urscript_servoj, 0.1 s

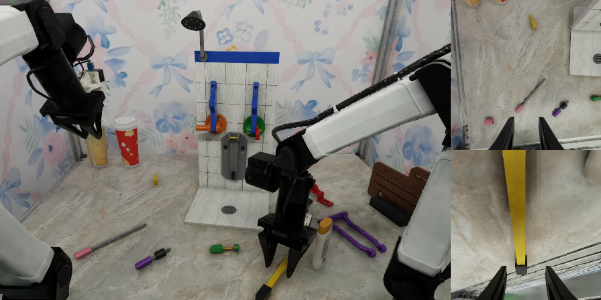R joints 49 86 48 -55 -16 87, 106 -104 47, -25 15 -96, -61 -79 3, 41. L joints -3 68 85 -79 2 3, 253 289 278, 46 -5 -89, -12 -99 0, 25. Camera -317 18 484, 92 -2 -40, -2 -100 1
servoj([0.8542, 1.4941, 0.8427, -0.9556, -0.2861, 1.5147]) # right
rq_move(140) # right
servoj([-0.0488, 1.1865, 1.4827, -1.3812, 0.0375, 0.0554]) # left
rq_move(184) # left

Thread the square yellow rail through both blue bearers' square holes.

servoj([0.8810, 1.5056, 0.8070, -0.8654, -0.2765, 1.5506]) # right
rq_move(138) # right
rq_move(187) # left
